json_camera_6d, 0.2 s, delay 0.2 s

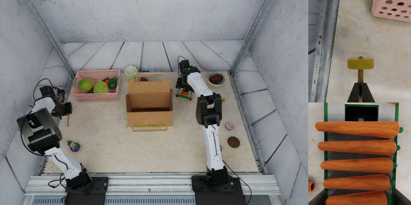R 209 -94 1130, 15 21 97, 95 25 -20, 80. L -507 56 1036, -3 23 97, 98 -16 7, 6. Camera 950, -2 -55 -83
{"right": {"position": [0.209, -0.094, 1.130], "rotation": [0.280, -0.946, 0.161, 0.948, 0.246, -0.203], "gripper": 0.080}, "left": {"position": [-0.507, 0.056, 1.036], "rotation": [-0.169, -0.962, 0.216, 0.985, -0.157, 0.071], "gripper": 0.006}}

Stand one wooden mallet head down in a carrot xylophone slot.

{"right": {"position": [0.235, -0.069, 1.104], "rotation": [0.174, -0.971, 0.165, 0.979, 0.151, -0.139], "gripper": 0.040}, "left": {"position": [-0.479, 0.068, 1.023], "rotation": [-0.261, -0.938, 0.229, 0.964, -0.265, 0.016], "gripper": 0.000}}
